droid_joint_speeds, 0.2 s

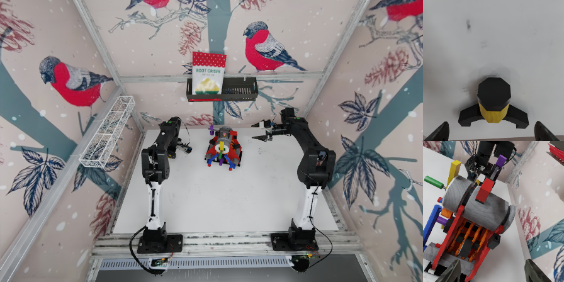R joints -2 123 113 -55 -70 -92, 479 -168 245, 18 94 -30, 90 -3 44, 59. L joints -5 137 124 -71 -14 101, 490 308 76, 10 24 -97, -97 25 -4, 78. Camera -124 54 897, 64 1 -77, -1 -100 -2

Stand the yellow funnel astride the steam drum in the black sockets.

[0.00, 0.00, 0.00, 0.00, 0.00, 0.00, 0.36, 0.00, -0.02, -0.07, 0.07, -0.01, -0.01, 0.15]
